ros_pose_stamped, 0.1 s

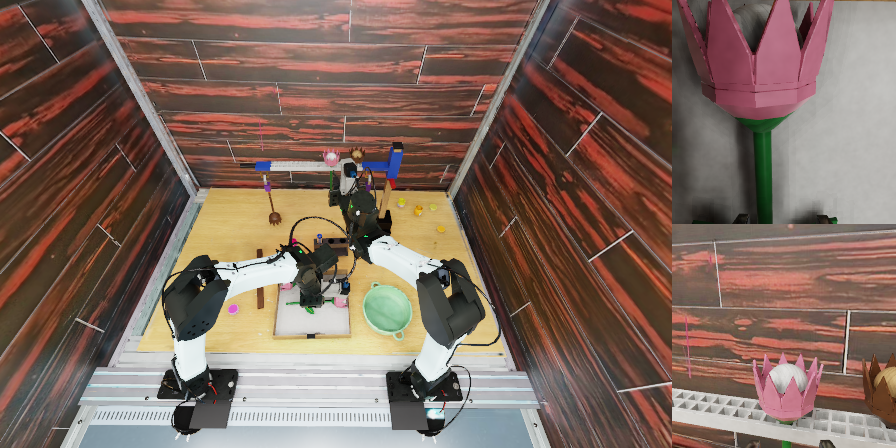R 491 -66 346, 95 27 15, 27 -96 0, 26. L 227 -7 44, -2 -19 -98, -100 -1 3, 29. Camera -112 -47 859, 63 -2 -78, 0 -100 2
right_pose: {position: {x: 0.4909, y: -0.0657, z: 0.3456}, orientation: {x: -0.645, y: -0.089, z: -0.752, w: 0.104}}
right_gripper: {position: 0.0255}
left_pose: {position: {x: 0.2272, y: -0.0071, z: 0.0442}, orientation: {x: 0.708, y: -0.700, z: 0.059, w: 0.076}}
left_gripper: {position: 0.0288}

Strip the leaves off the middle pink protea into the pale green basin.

right_pose: {position: {x: 0.4910, y: -0.0658, z: 0.3457}, orientation: {x: -0.644, y: -0.089, z: -0.753, w: 0.105}}
right_gripper: {position: 0.0269}
left_pose: {position: {x: 0.2350, y: -0.0188, z: 0.0403}, orientation: {x: 0.715, y: -0.691, z: 0.079, w: 0.076}}
left_gripper: {position: 0.0284}
